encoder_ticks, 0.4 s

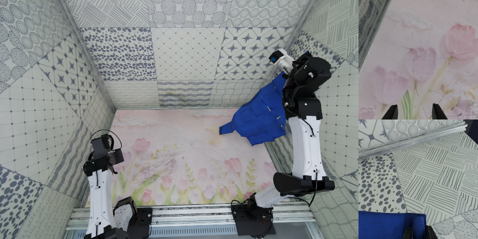R joints -5 92 124 -18 31 -84, 419 -422 619, 80 -57 20, -29 -7 95, 11. L joints 20 54 52 -51 -2 -1, 244 395 187, 53 20 -82, 35 -94 -1, 35. Camera -97 77 890, 64 -3 -77, -3 -100 1
1992,3092,3460,1840,2397,1094,11,2274,2666,2639,1462,2030,2041,35

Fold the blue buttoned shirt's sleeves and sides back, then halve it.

1976,3185,3712,1739,2393,1087,0,2274,2666,2639,1462,2030,2041,35
